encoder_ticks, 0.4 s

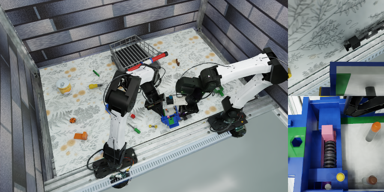R joints 71 69 48 -50 -4 0, 72 -62 101, 3 33 -94, 95 -31 -8, 28. L joints -49 110 77 -72 38 -21, 116 19 74, -60 -24 -76, -23 -87 45, 6. Camera -344 303 955, 55 -22 -81, -38 -92 0
2855,2831,2595,1476,2004,2046,28,1495,3302,2919,1225,2478,1812,6

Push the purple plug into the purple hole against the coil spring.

2855,2831,2595,1476,2002,2048,27,1497,3302,2917,1230,2450,1812,0
